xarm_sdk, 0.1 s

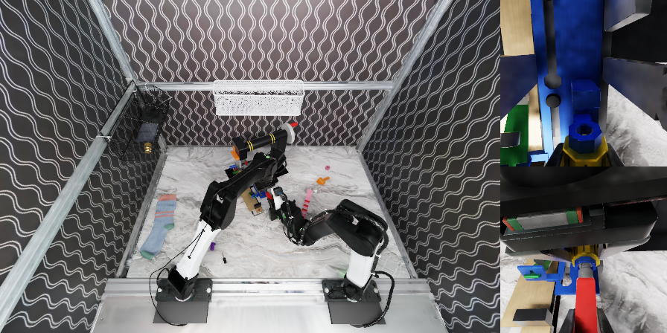R 350 -30 72, 84 41 -35, 42 -91 -3, 16. L 415 2 77, 23 1 -97, 44 -89 9, 30. Camera -125 62 900, 63 0 -78, 0 -100 0
right.set_servo_cartesian([350.1, -29.7, 71.5, -174.5, -69.2, 19.9])
right.set_gripper_position(144)
left.set_servo_cartesian([415.0, 1.5, 76.9, 174.6, -12.1, 27.3])
left.set_gripper_position(269)

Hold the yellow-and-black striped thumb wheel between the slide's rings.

right.set_servo_cartesian([352.0, -29.2, 73.6, -173.4, -70.0, 19.4])
right.set_gripper_position(0)
left.set_servo_cartesian([414.0, -0.3, 75.2, 174.9, -12.0, 26.9])
left.set_gripper_position(0)
